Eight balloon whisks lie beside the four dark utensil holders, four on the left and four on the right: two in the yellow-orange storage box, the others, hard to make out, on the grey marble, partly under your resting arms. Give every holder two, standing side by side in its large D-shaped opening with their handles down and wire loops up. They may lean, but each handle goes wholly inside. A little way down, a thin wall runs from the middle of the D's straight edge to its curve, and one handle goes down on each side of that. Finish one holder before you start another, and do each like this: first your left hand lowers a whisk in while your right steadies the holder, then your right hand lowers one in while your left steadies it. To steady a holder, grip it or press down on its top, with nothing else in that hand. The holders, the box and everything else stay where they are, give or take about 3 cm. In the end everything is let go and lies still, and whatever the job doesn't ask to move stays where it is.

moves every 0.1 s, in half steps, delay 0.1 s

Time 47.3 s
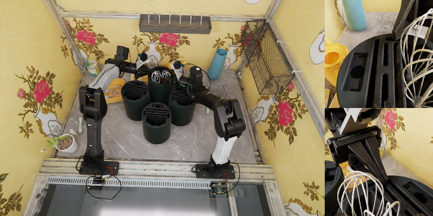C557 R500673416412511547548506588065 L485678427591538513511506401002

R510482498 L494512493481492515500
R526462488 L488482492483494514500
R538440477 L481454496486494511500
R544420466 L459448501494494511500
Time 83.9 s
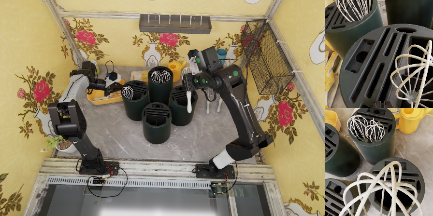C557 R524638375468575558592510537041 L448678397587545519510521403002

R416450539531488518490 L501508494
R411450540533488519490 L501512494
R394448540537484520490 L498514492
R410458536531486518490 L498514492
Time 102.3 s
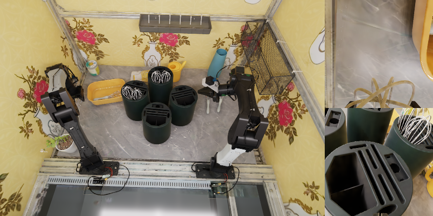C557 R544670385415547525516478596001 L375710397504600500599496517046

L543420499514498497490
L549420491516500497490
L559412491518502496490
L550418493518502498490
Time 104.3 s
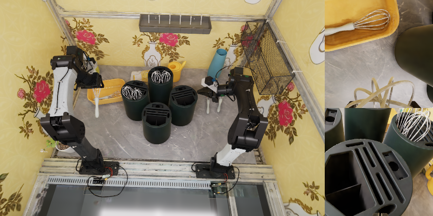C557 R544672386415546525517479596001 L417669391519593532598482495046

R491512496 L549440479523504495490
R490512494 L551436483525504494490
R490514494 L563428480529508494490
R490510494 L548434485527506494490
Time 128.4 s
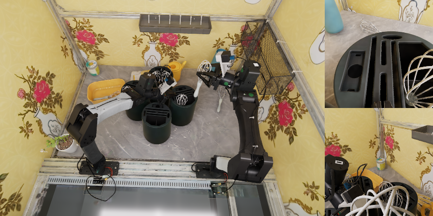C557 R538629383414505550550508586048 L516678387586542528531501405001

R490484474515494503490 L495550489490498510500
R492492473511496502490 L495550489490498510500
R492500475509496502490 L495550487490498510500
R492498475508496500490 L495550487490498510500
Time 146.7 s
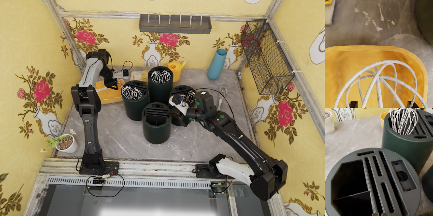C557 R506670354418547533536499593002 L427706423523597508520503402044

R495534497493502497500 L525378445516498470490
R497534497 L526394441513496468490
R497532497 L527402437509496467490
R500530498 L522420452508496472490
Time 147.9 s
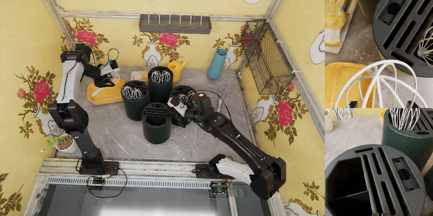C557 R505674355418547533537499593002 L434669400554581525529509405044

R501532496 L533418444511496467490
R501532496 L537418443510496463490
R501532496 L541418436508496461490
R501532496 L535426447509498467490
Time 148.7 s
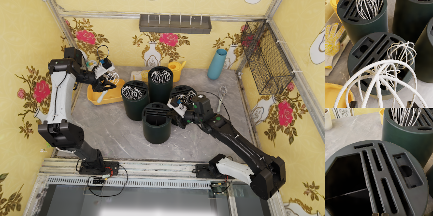C557 R505676355418547533537499593002 L442653386570564531536506407044

R501530496 L548424450513498464490
R503532493 L559428450512500462490
R503534493 L568424444514500460490
R503532493 L554428457515502466490
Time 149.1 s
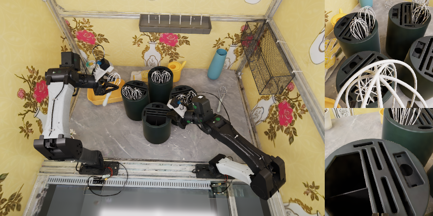C557 R505678355418547533537499593002 L448645377578551536540502409044

R503528493 L555424459515500466490
R503528493 L559426462515500464490
R503532493 L570428454514500462490
R503532493 L553430464515500468490
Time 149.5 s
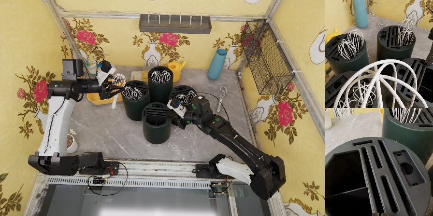C557 R505678355418546533537499593002 L457639370585538537541499409044

R503536493493500497500 L552424468517496467490
R504538491493500495500 L556430473517492467490
R504540491493500495500 L566436467515492468490
R506542489490500494500 L546434478516490472490
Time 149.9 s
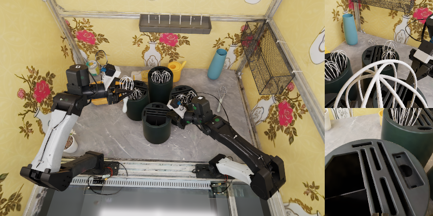C557 R504678356417545534537497593002 L468634362590526535538496407044

R506544489490500494500 L541430483520486469490
R508548488489500494500 L543436482520484469490
R508550488489500494500 L550444477518486469490
R507550486488500492500 L530442487516486472490
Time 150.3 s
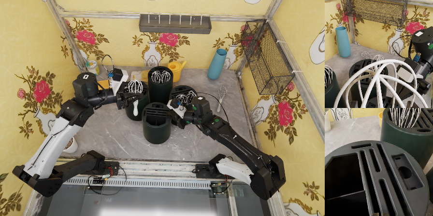C557 R504678356417543535537497593002 L477631357592517536537495407044

R509552486486500491500 L516444499516482472490
R511556485486500491500 L512450497517484474490
R509558486486500491500 L516456490517488476490
R511558483486500491500 L513454487517490476490
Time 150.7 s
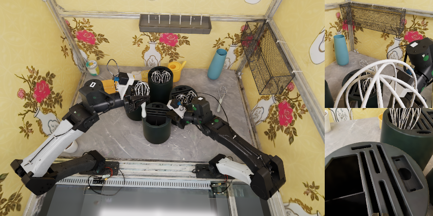C557 R504678356416542535537496593002 L485630354592509538539494408044

R511560483483500489500 L505452493516490478490
R513560483483502489500 L495456497514490480490
R513560483483502487500 L489462498513492483490
R513560483483502487500 L487470497513494485490
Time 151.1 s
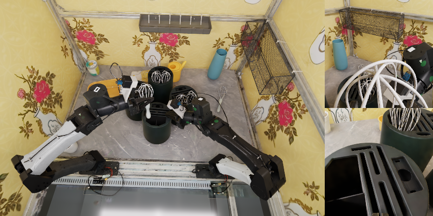C557 R503678356416541535537495593002 L488630353592505540540495409044

R513560485481502488500 L489476494511496485490
R513560483481502488500 L490472494511496485490
R513560483481502488500 L490464494511496485490
R513560483481502488500 L490458494511496485490
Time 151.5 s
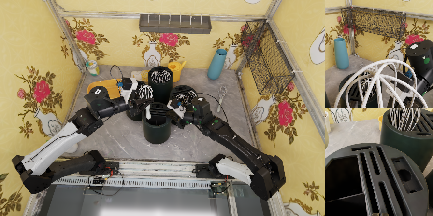C557 R503678356416541535537495593002 L487633353591505541541495409044

R513560483481502488500 L490456492511498485490
R513560483481502488500 L490458492512498487490
R513558485481502488500 L490460492512498487490
R511558485480500486500 L490460492512498487490
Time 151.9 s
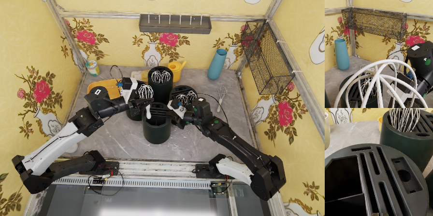C557 R503678356416540536537495593002 L487633353591505541541495409044

R511558483480500486500 L490460492512498487490
R511558485480500486500 L490460492512498487490
R511558485480500486500 L490460492512498487490
R511558485480500486500 L490464492510498488490
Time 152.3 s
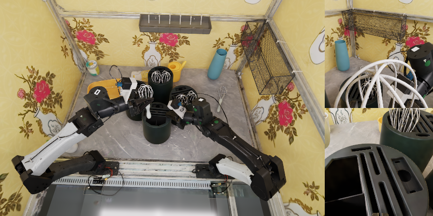C557 R503678356415540536537495593002 L487632353591504541541495409044

R511558485480500486500 L495476495507498492490
R511558485480500486500 L500490498
R511558485480500486500
R511558485480500486500
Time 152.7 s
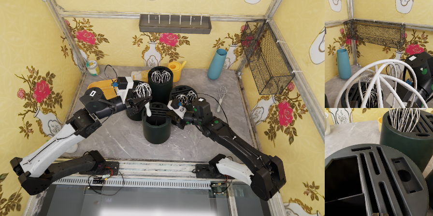C557 R503678356415540536537495593002 L486627352591497542542497409044

R511558485480500486500
R511558485480500486500
R511558485480500486500 L503504505502500498490
R511558485480500486500 L505506511505500497490
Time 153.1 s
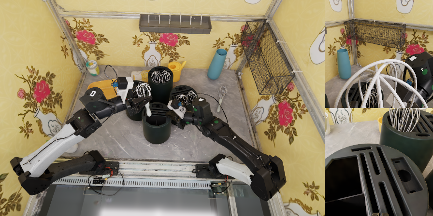C557 R503678356415540536537495593002 L486627352591497542542497409044

R511558485480500486500 L506514511
R511558485480500486500 L504518507
R511558485480500486500 L503528503
R511558485480500486500 L500538502
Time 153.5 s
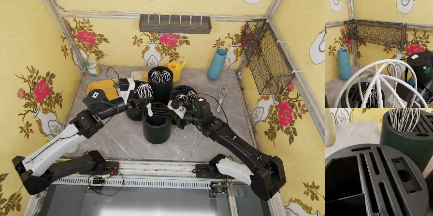C557 R503678356415540536537495593002 L487631353591496542542498409044

R511558485480500486500 L500548498
R511558485480500486500 L499550496
R511558485480500486500 L499558496505500495490
R511558485480500486500 L499564496507500494490
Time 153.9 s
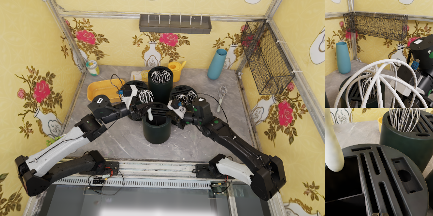C557 R503678356415540536537495593002 L487641353591498542542497409044

R511558485480500486500 L499538496507500494490
R511558485480500486500 L499534496507500494490
R511558485480500486500 L499534494508500492490
R511558485480500486500 L499552494507500494490
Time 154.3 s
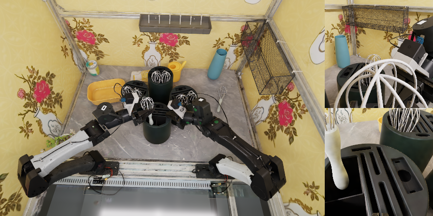C557 R503678356415540536537495593002 L488651353591498542542497409044

R511558485480500486500 L499566494505500495490
R511558485480500486500 L499562496507498494490
R511558485480500486500 L499548496507500494490
R511558485480500486500 L500540498507500494490
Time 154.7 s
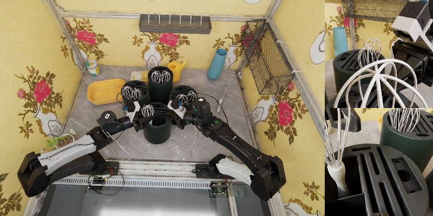C557 R503678356415540536537495593002 L487664352591498542542497409044

R511558485480500486500 L500532498508500492490
R511558485480500486500 L500522498508500492490
R511558485480500486500 L500514498507500494490
R511558485480500486500 L500508498503500497514
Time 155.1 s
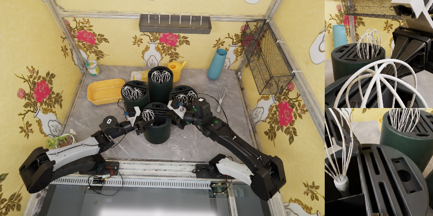C557 R503678356415540536537495593002 L487672352591495542542498409044

R511558485480500486500 L502510498500500500505
R511558485480500486500 L502512500
R511558485480500486500 L500512500
R511558485480500486500 L500512500
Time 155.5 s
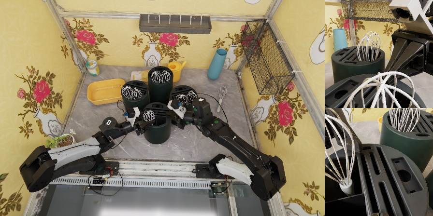C557 R503678356415540536537495593002 L487672351590492542542499409049

R511558485480500486500 L500512500
R511558485480500486500 L500512500
R511558485480500486500 L500512500497500505517
R511558485480500486500 L500512500497500505517
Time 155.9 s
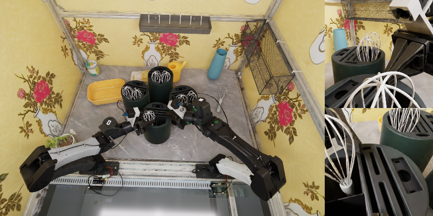C557 R503678356415540536537495593002 L487672351590492542542499409052

R511558485480500486500 L500512500497500505510
R511558485480500486500 L500512500
R511558485480500486500 L500512500
R511558485480500486500 L500512500
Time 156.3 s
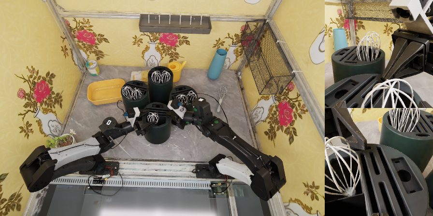C557 R503678356415540536537495593002 L487672351590493542542499409065

R511536485480500486500 L496500499
R511514485480500486500 L493490495
R518482482480500486500 L477470489
R525454482485500489500 L464450483
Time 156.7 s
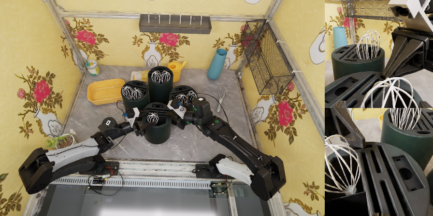C557 R504678355417543534537497593002 L486672350590494542542498409065

R539436489488506492500 L458442485
R548422496491510496500 L460454486497504507500
R564430500489516494540 L469478490493510514500
R574442500486520493540 L476494493490514519500
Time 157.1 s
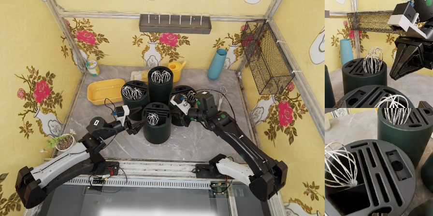C557 R510671355421551535542503590011 L478660348589489544544501410065

R581460505482524492540 L480498492490518519460
R583472506480524492521 L483496487494520518460
R562480501485516495512 L492496483495520513460
R557488506485516495500 L495496485497520513478
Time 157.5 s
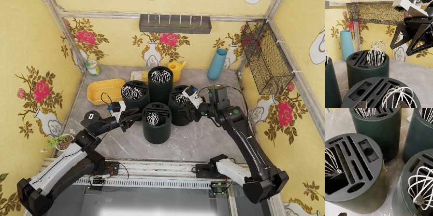C557 R524666359431558543558509581060 L474659350591498542542500409022

R560494511482516494500 L495496489499520513489
R556488514487516495500 L493494495499518513500
R562490521489518494500 L495496495499520513500
R560496522489518494500 L497498495499520513500
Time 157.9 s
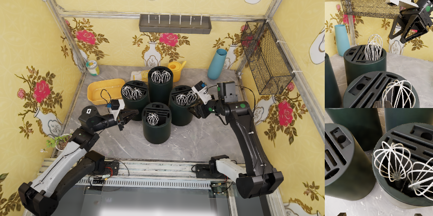C557 R535667362440566545569515570061 L472659350593504537537500407001

R559498526489518494500 L497496495501520512500
R561504534489518494500 L497498497501520512500
R564508537488520492500 L497498497501520512500
R564510541490520490500 L498500498501520512500
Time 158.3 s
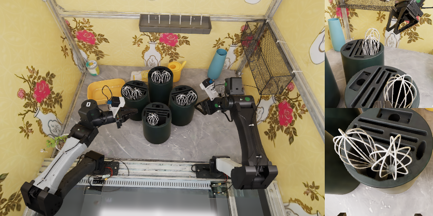C557 R544670366447572544577520560061 L471660351594510532533500405001

R565512545490522490500 L498500498501520512500
R564514549490522490500 L498502498501520512500
R567516553489524488500 L498502498501520512500
R565518555489524488500 L498502498500520510500
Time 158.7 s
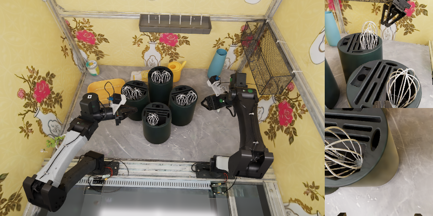C557 R555675372456579542585522547061 L470661353595517527527501404001

R566520557489526488500 L498504500500520510500
R566520559489528488500 L500504500498520511500
R565522563489530488500 L500504500498520511500
R566524567491530488500 L500504498498518511500
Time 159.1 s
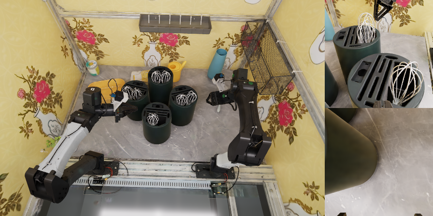C557 R565682381467587537592522531061 L470663356595525519520501402001

R566524569491530488500 L500504498500518510500
R567524571491532488500 L502502498500518508500
R565524574491532488500 L502504502498518509500
R563522570491532488500 L502506500497518507500
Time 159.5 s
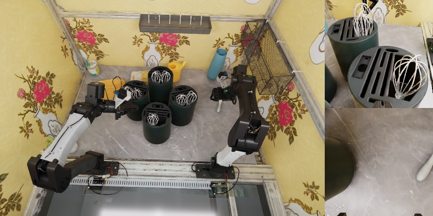C557 R574690389477592532597519516061 L471665358594532513514501401001

R562526568491532488500 L504504499497516507500
R564528568489534486500 L506504499497516507500
R558524561489532488500 L508502498497516505500
R558526559487534488500 L511502502497514507500
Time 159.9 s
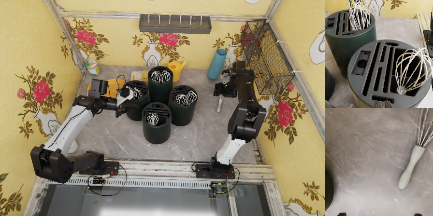C557 R582696399487596526599514500061 L471667360592538508508501400001

R554528551485532489500 L513504501497514507500
R548524543485530489500 L512504499497512507500
R542522534486526491500 L512504499497510505500
R536516525488524492500 L512504499497508505500
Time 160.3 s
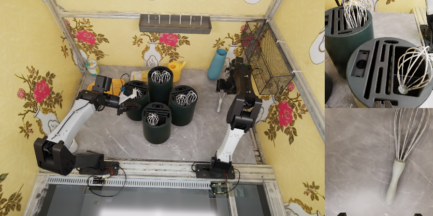C557 R589702408495598520599508485061 L473668361591542502503500400001

R531512522490520494500 L513502501497508505500
R528512516490518494500 L513500501497506503500
R523508511493514495500 L509500502
R521508510493512495500 L508500500496504501500
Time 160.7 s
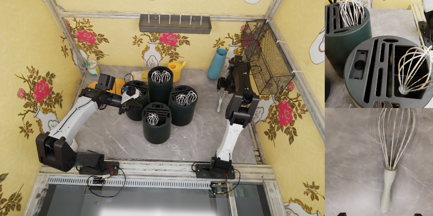C557 R592705412499599515597504476061 L475669361590544500500500400001

R519506510495510495500 L511498502
R519506512495510495500 L513498501496504501500
R519508512495510495500 L513496501
R519508512493510497500 L513496503498504500500
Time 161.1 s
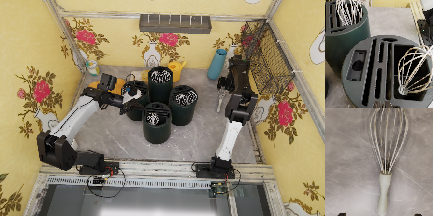C557 R594706413501599512596502472061 L476670361589545498499499400001

R516506507495508497500 L509496504
R513502503498506498500 L507494505
R510500498 L505492503
R508500500 L505492503
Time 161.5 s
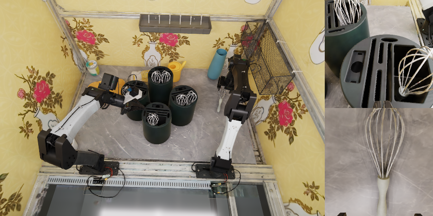C557 R595707414503599510595501469061 L477671361589546497498499400001

R510498500 L505492503
R510500500 L505492503
R508500500 L505492503
R510500500 L505492503
R510500500 L505492503
R510498500 L505492503
R508498500 L502492502
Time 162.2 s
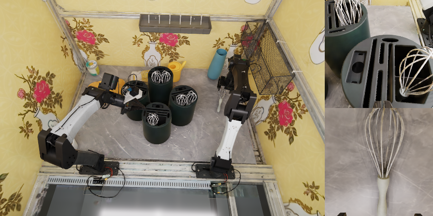C557 R595707414503599510595501469061 L477671362589546498498499400001

R508500500 L502494498
R508498500 L501496496
R508500500 L501498494
R508500500 L501498494
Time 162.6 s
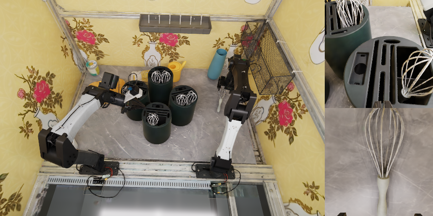C557 R595707414503599510595501469061 L477670362589546498498500400001

R508498500 L501498494
R508498500 L501498494
R508498500 L501498494
R508500500 L501498496
R508500500 L501498494
R508498500 L501498496
R508498500 L501498496
R508498500 L501498496
R508498500 L501498496
R507498503 L501498496
R505498503 L501498496
R505498503
R505500503
R503500503
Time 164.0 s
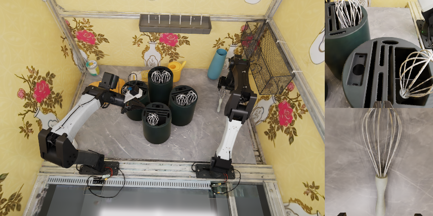C557 R596707414503600509595500468061 L477670362589546497497499400001

R505500503
R510516518
R515534531
R520558545500498498500
R523574548
R519554539
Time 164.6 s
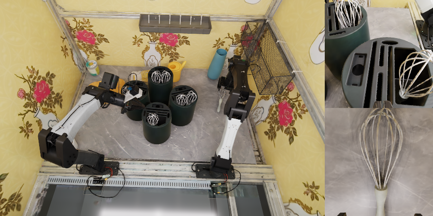C557 R597713417503600508595500468061 L477670362589545497497498400001

R516552533
R513552530508496498500
R514558534508496498500
R514570534
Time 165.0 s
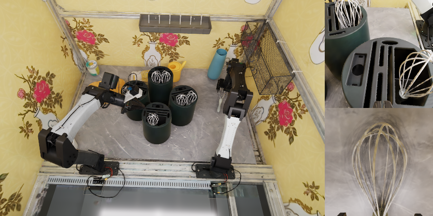C557 R599721421503600508595500467061 L477670362589545497497498400001

R514564536
R513550538
R512526536506496499500
R511514530508498498500
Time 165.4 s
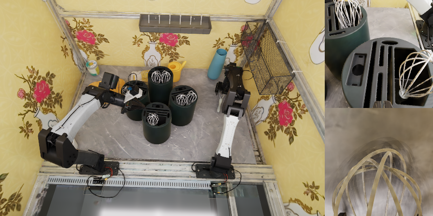C557 R600732425503600507595500467061 L477670362589545497497498400001

R508514517506498499500
R505522511
R504530507
R503534503
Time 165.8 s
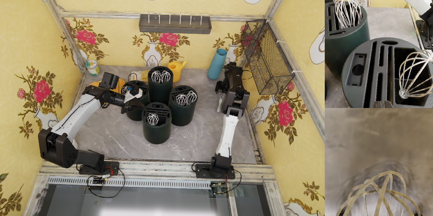C557 R601733427503600509595500467061 L477670362589545497497498400001

R503534503500498500460
R503534503500498500460
R500536500498496500460
R500536500498496500460
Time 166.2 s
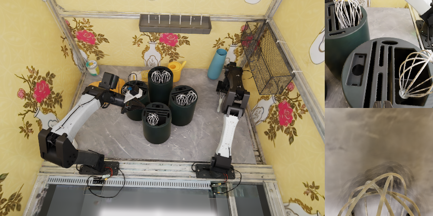C557 R601733428504599510595500467046 L477670362589545497497498400001

R500536500498496500460
R500536500
R500508500
R500478500
R500450502504498499490
